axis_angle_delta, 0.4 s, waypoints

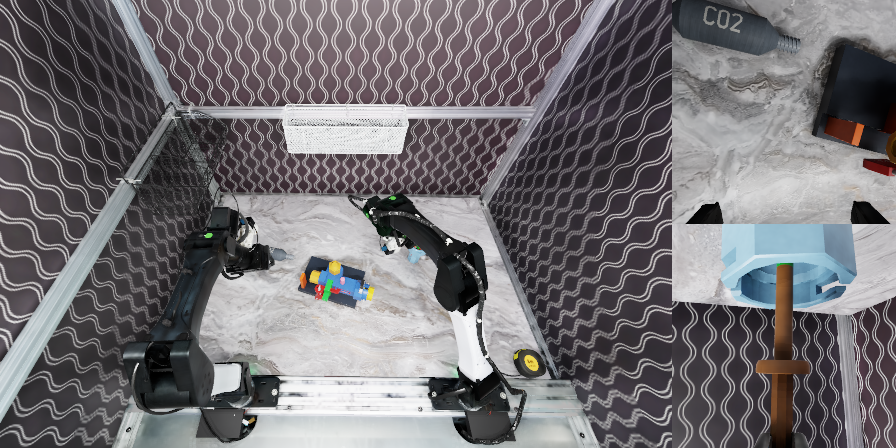R 422 -223 181, 32 -76 -56, 93 36 5, 9. L 299 271 188, 35 -24 -91, 1 -97 26, 65. Camera -104 45 890, 62 1 -79, 1 -100 0

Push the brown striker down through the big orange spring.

right position: 0.4 0.1 -1.0; rotation: 0.04 0.99 -0.14 1.8; gripper: 0.0
left position: 0.0 0.0 0.0; gripper: 6.5
